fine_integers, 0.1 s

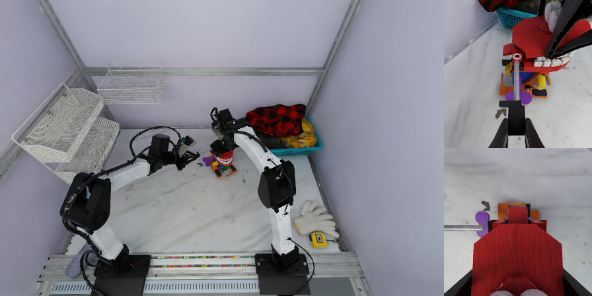R 444 -83 171, 32 19 -93, 53 -85 0, 80. L 417 55 155, 43 -72 -54, -86 -51 0, 17. Camera -105 -70 883, 62 -1 -79, -1 -100 1
44374,-8260,17126,-28761,-8173,-5543,8012,41654,5509,15505,20905,-11858,11497,1692

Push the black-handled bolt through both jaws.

44668,-8256,17447,-28778,-8116,-5832,3817,41786,5281,15934,20716,-11905,11686,0
